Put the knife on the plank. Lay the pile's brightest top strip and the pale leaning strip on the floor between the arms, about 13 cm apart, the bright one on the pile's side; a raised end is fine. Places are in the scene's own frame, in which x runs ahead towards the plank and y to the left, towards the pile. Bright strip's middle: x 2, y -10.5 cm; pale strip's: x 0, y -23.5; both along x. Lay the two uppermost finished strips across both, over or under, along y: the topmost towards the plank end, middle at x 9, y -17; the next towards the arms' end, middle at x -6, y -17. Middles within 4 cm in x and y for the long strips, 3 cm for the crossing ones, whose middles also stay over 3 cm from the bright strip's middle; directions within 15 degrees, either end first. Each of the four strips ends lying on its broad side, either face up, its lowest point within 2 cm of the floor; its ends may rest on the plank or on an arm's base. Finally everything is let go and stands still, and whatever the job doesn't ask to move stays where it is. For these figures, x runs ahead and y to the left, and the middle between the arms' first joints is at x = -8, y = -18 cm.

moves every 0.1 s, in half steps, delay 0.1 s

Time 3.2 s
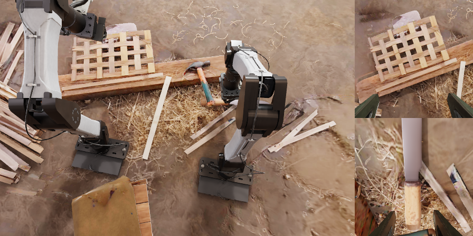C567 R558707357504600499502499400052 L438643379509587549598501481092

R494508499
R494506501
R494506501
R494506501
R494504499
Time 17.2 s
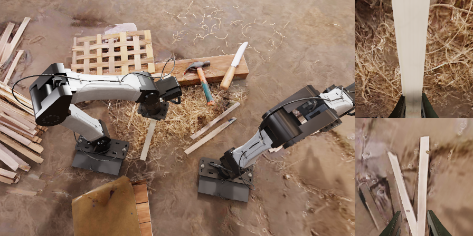C567 R643703327532594513540499408036 L486707335503599513597501474021

R502532479499506506500
R504530479499506506500
R506532477499506506500
R504532477499506506500
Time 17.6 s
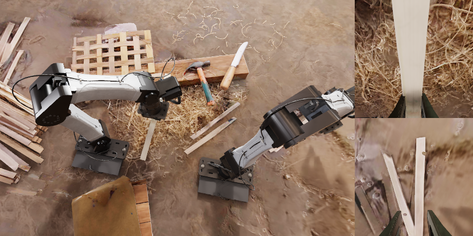C567 R644705326533593513538499408036 L486706335503599513597501474021

R498528480499504508500
R495526485498502509500
R495524487498502509500
R495522487499502508500
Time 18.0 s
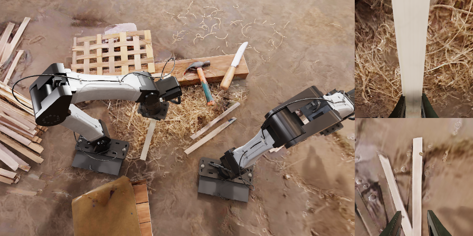C567 R645706325533594513538499407036 L486706336503599514597501474021

R495520487499504506500
R496516489499504506500
R497512493
R497508496
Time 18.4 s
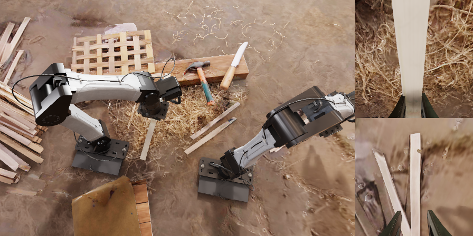C567 R645708324531594512537500407036 L486706336503599514597501474021

R498502498
hold
hold
hold
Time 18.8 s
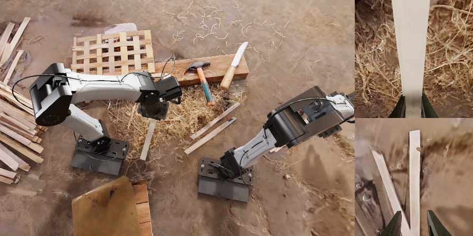C567 R644708324530595512537500407036 L486706336503599514597501474021

hold
R500508498496500511500 L516504485498500500490
R500518498492500522500 L531510470494498501490
R511524504489502528500 L547516455491494504490
R524520510489502528500 L551524446487490505490
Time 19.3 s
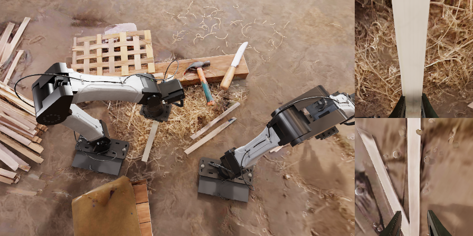C567 R641713322515599505537500407036 L491707332503599513596501472021

R527520511490502524500 L556526441486488503490
R527522511493502520500 L556526439484486503490
R522522510496502511500 L554524441484486501490
R522522508 L551522444484486501490
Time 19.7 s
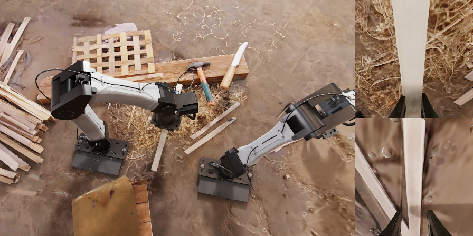C567 R642719322499600499537499407036 L500710324500600509596502474021

R518518507 L545522449484488501490
R516516507502502498500 L544522451484488501490
R516512507 L535530457486490503490
R515512505 L532534462488490500490
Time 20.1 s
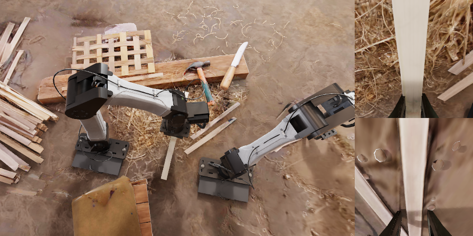C567 R642721322497600499536500407036 L507712317499600505597502477021

R515512505 L521540472490492502490
R515512505 L512542477490492502490
R515512505 L505542485490494502490
R515512505 L499542486493496503490
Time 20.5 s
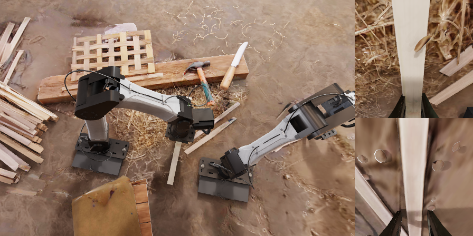C567 R642721322497600499536500407036 L511716315501600504598500479021

R515512505 L490536488493498505490
R515512505 L484532489493498507490
R515512505499502496464 L482526489493498507490
R515512505499502496464 L480526490494498509490
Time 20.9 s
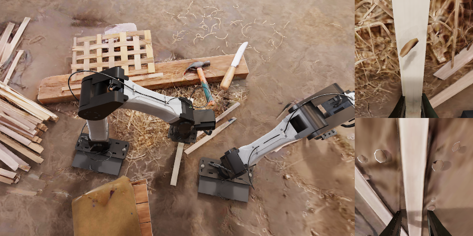C567 R643721323498600499536500407020 L513717314502600504598498479021

R509512502500502498480 L480526490494498509490
R509512502500502500480 L480526490493498507490
R509512502500502500480 L482522489493498507490
R509498502 L486514492495498505490
